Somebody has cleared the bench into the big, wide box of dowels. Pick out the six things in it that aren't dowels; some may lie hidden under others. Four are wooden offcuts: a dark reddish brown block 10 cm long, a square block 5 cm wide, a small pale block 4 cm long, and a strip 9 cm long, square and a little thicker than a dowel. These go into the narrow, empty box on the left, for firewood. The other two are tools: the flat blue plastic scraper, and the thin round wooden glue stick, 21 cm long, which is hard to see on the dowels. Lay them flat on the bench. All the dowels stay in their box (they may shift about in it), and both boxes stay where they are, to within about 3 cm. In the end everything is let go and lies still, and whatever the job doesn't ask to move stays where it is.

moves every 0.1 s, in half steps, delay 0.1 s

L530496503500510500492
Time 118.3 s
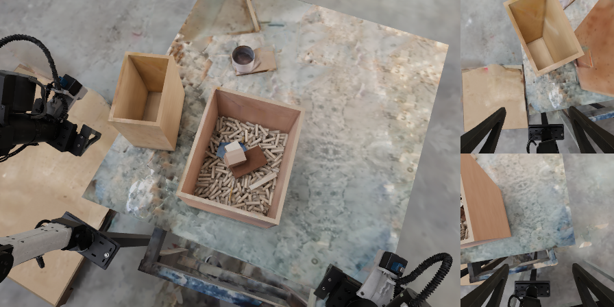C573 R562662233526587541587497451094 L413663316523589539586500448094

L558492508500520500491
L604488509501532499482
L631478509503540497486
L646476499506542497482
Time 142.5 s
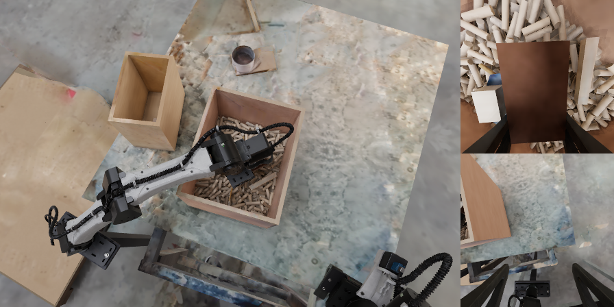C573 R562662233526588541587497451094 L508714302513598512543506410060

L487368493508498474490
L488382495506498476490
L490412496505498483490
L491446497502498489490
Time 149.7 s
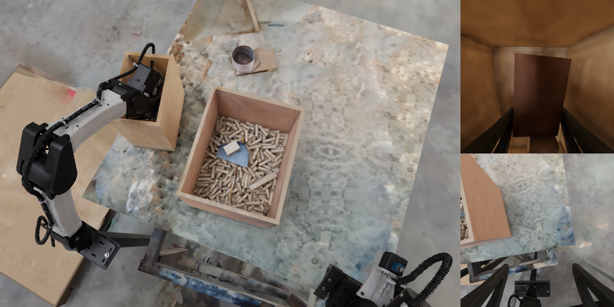C573 R562662233526588541587497451094 L440729353512596523599491487065

L500496497
L500496497
L499496499
L499496499
L499496499
L500496497
hold
L499496499
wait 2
L497478492499500501500
L495460485497500503500
L495442479496500504500
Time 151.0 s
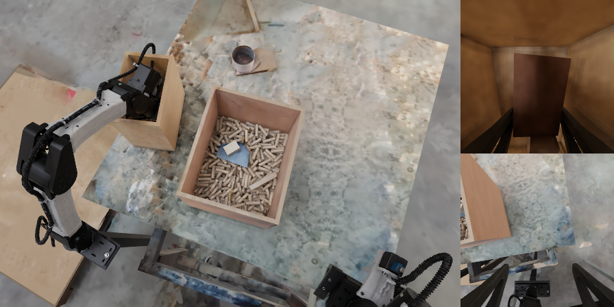C573 R562662233526588541587497451094 L440729353512597523599491486065

L495422479497500506500
L497406483
L495402485504498504500
L495408485504498504500
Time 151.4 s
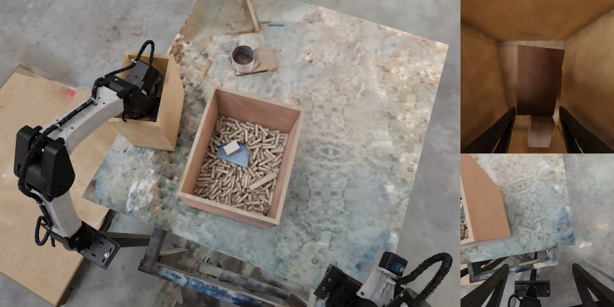C573 R562662233526588541587497451094 L439722350510598519599492486065

L494412486505498507500
L491414489506496508500
L490414490509496508500
L486410492513496509500
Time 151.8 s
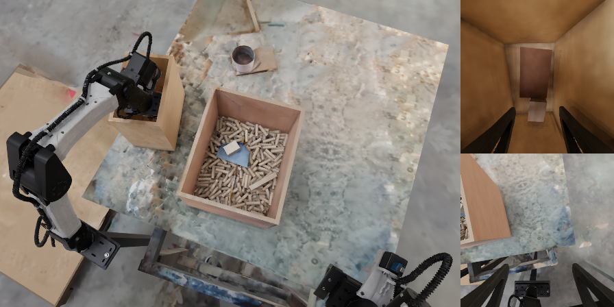C573 R562662233526588541587497451094 L440711348510598519599493485065

L486408495514496508500
L487406496516496509500
L486408498516496509500
L484406496519498509500
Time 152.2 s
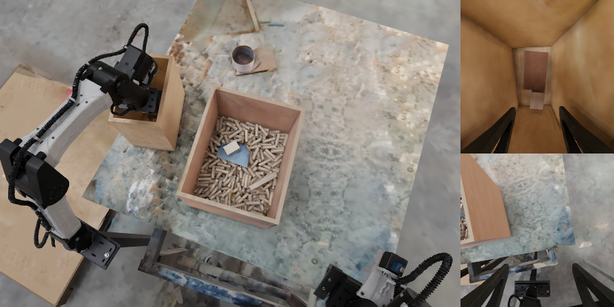C573 R562662233526588541587497451094 L439702348508597523599496484065

L484404494520498511500
L487374493529502510500
L490348493537504510500
L521332486541516503500
